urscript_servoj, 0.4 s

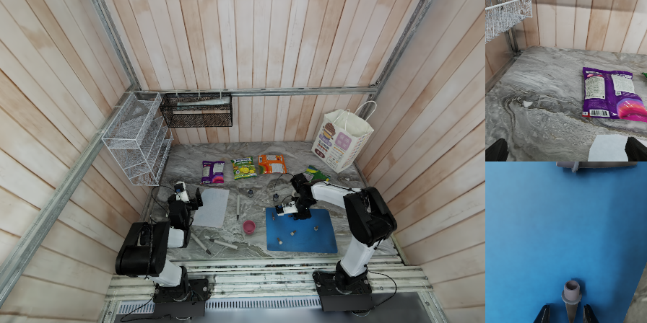R joints 19 104 59 -43 -7 -76, 283 -185 16, -2 14 -99, 100 8 -1, 27. L joints -1 89 14 62 -5 -4, 375 315 119, 97 7 -23, 8 -100 5, 94. Camera -117 61 905, 64 -1 -76, -3 -100 -2
servoj([0.3295, 1.8065, 1.0254, -0.7424, -0.1224, -1.3196]) # right
rq_move(182) # right
servoj([-0.0135, 1.5465, 0.2510, 1.0789, -0.0851, -0.0622]) # left
rq_move(0) # left

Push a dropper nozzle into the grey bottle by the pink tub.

servoj([0.2827, 1.7553, 1.0689, -0.8384, -0.1947, -1.1972]) # right
rq_move(178) # right
